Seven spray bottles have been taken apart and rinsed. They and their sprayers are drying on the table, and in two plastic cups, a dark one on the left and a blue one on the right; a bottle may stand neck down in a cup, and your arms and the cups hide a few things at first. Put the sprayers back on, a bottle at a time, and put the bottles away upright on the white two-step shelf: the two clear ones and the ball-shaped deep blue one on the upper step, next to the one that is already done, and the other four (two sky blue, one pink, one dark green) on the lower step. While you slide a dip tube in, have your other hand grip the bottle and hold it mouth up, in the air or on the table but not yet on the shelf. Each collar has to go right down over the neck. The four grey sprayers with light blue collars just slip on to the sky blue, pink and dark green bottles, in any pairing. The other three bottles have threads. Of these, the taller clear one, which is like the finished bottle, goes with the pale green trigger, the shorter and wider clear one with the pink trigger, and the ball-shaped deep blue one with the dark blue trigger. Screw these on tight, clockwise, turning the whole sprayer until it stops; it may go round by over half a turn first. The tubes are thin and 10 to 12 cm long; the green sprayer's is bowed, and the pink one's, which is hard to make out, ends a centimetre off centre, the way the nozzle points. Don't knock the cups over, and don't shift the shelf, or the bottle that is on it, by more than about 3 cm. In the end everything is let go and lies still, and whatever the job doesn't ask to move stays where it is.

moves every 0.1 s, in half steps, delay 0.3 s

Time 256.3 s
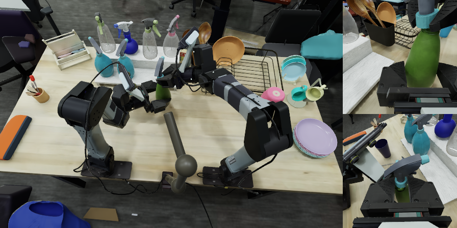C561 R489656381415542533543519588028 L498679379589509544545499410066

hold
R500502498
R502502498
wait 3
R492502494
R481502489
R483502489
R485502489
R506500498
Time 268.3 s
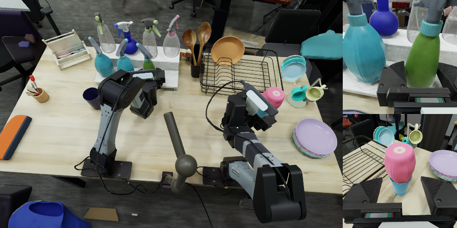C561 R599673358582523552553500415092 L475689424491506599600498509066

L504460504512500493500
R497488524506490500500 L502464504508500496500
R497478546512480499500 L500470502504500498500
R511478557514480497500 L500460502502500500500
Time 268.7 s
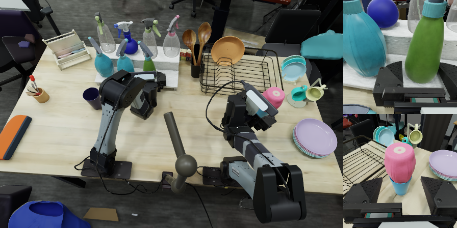C561 R599673358582523552553500415092 L475695423490512599600502509076

R527482556514484495500 L498452500498498502500
R539492550510490495500 L493436490500496500500
R541494546510492495500 L489426479502492498500
R538492540510494497500 L487434453504490498500
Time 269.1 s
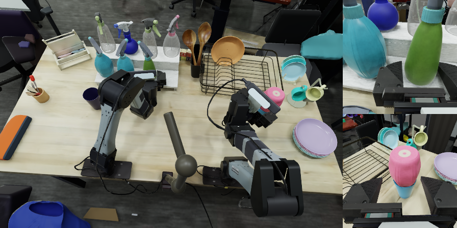C561 R600673362580523556557501418092 L475693423490511599600502510076

R536490536510494497500 L490444432504490498500
R530488530510496497500 L495482408491494511495
R525492525508498498500 L492510396477498523495
R519500513504500500500 L486536395462508538486
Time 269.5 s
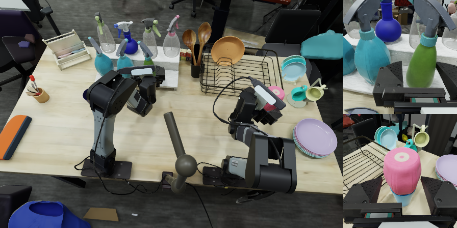C561 R608677366580524555556499417092 L474682420488509599599500512076

R518504501500504500500 L482556397451518549488
R512500497 L462568404441520556481
R506498500 L449578409435522558487
R502496502 L435586414427522556487
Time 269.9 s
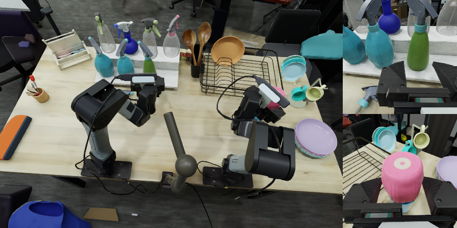C561 R613678368581524553555499417092 L474681403490517598599511508064

R502496502 L425594416423524555493
R502496500 L411596419415520547500
L409590419410520541500
L414568429405516528500
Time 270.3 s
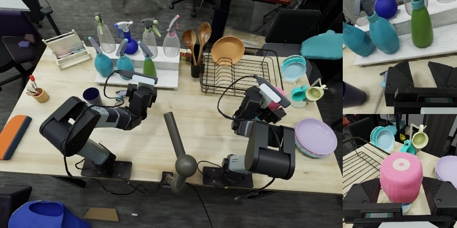C561 R614678368582524553554499416092 L468686392494540592594533492044

L416548435407512518500
L423532450418506507500
L432530460426500502500
L447524477448496501500
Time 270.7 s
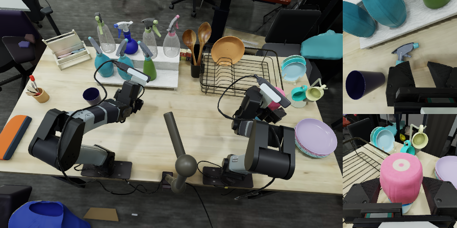C561 R614678368582524552554499416092 L452696385487571570586542473042

L460508498470490500500
L478500499486494501500
L490498499492496500500
L496498494
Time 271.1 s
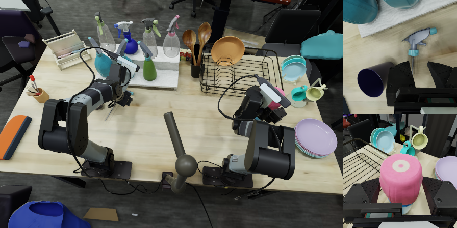C561 R614678368582523552554500416092 L440698384484587546587535465042

L496498496
L496498498
L496496498
L496498498
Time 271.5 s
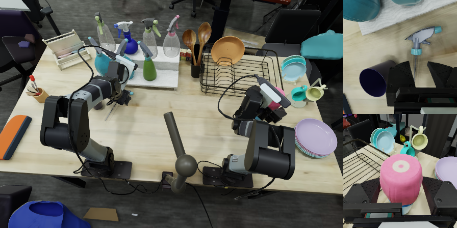C561 R614678368582523553554500416092 L439698385483589543588534466042

L498500496
hold
hold
hold
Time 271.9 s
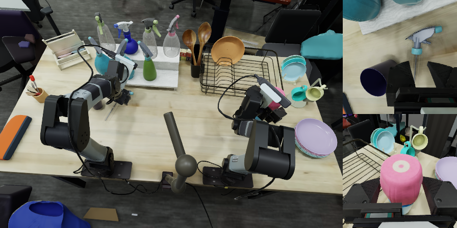C561 R614678368582523553554500416092 L438698385483589542588533466042

hold
hold
hold
hold
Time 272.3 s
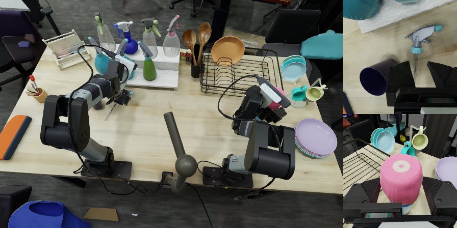C561 R614678368582523553554500416092 L438698384482590541588533466042

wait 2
R500502500500500500460
R500502500500500500460
R500502500500500500460
R500502500500500500460
R500502500500500500460
R498508498494500502490
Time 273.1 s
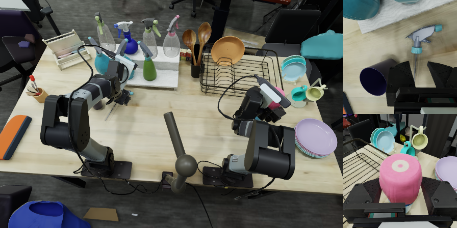C561 R614678368582523553554500416084 L438698384482590541588533466042

R498514494490500503490
R498506492486500505490
R497500490482500505490
R497480490482500505490
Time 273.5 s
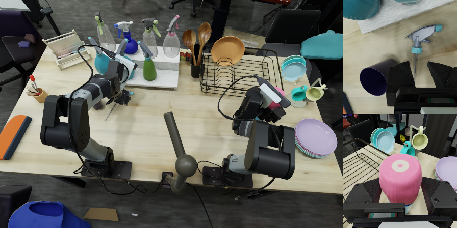C561 R614678368582523553554500416084 L438698384482590541588533466042

R498460494486500505490
R494440504496498508490
R491428513505496510490
R473434526514490525490
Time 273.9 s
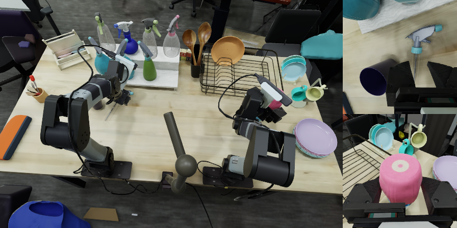C561 R613677367581528551554496416084 L438698384482590541588533466042

R458444533518486539490
R430462538522484563490
R404478540525484583490
R379506527518488597490
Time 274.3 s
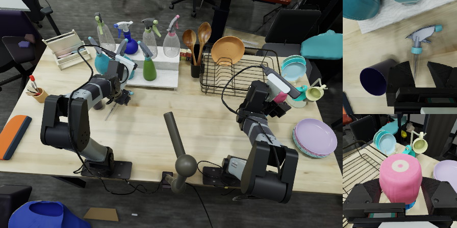C561 R612667369578531554556501417084 L438698384482590541588533466042

R368528508508496606490
R363556482490506609490
R362572466478514609490
R361590448462522604490
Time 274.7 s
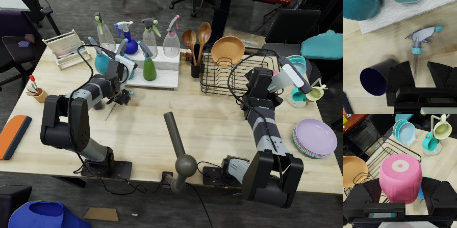C561 R600662376559548565557532424084 L438698384482589541588533466042

R360598434452526599490
R359596424441530592490
R361588418437534586490
R363582420432534578490
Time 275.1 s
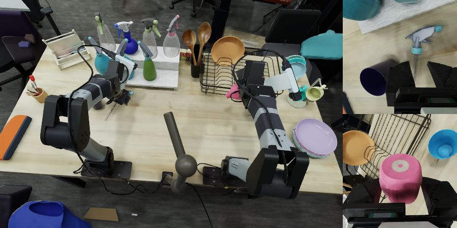C561 R580672375530576557533548419084 L438698384482589541588533466042

R367574424432534570490
R387568451445526557490
R405562478459522545490
R441554491475512525490
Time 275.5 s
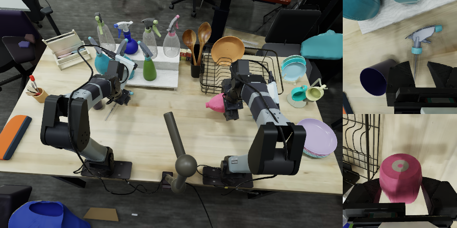C561 R560688366499596528505528404084 L438698384482589541588533466042

R468554498485504511490
R485544489490500503490
R492540474488500501490
R494526464486500499490
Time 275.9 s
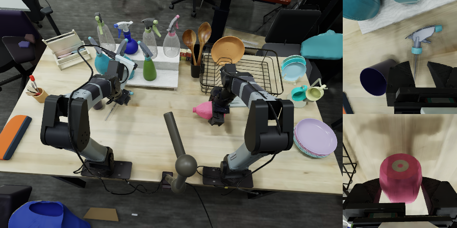C561 R548699363482598510493509401084 L438698384482589541588533466042

R496516460482500499490
R496508466484500499490
R496506468486500499490
R496504468486500499490
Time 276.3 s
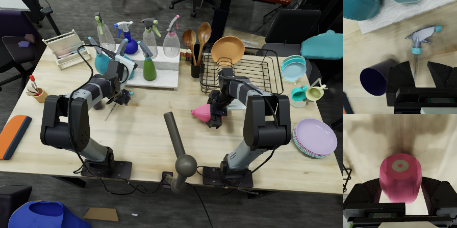C561 R547706363481598508493507400084 L438698384482589541588533466042

R496502468486500499490
R496502468486500499490
R496502470486500499490
R496502472488500499490
R499502478490500499490
